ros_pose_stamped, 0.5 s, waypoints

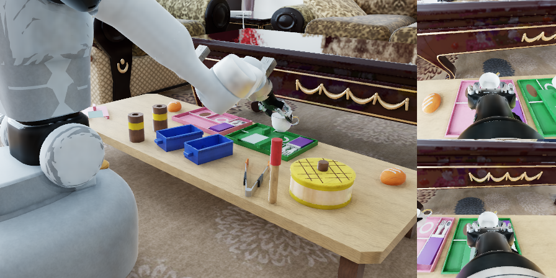R 758 -184 269, 70 -2 -71, -3 -100 0, 73. L 780 109 272, 70 -5 -71, -8 -100 0, 73. Camera -434 -880 733, 70 61 -37, 66 -75 1
right_pose: {position: {x: 0.7579, y: -0.1838, z: 0.2694}, orientation: {x: 0.925, y: -0.015, z: 0.380, w: 0.007}}
right_gripper: {position: 0.0732}
left_pose: {position: {x: 0.7803, y: 0.1088, z: 0.2720}, orientation: {x: 0.924, y: -0.036, z: 0.381, w: 0.015}}
left_gripper: {position: 0.0732}

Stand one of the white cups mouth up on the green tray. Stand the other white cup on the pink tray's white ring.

right_pose: {position: {x: 0.7596, y: -0.1835, z: 0.2455}, orientation: {x: 0.924, y: -0.015, z: 0.381, w: 0.007}}
right_gripper: {position: 0.0624}
left_pose: {position: {x: 0.7761, y: 0.1076, z: 0.2476}, orientation: {x: 0.921, y: -0.034, z: 0.388, w: 0.009}}
left_gripper: {position: 0.0629}
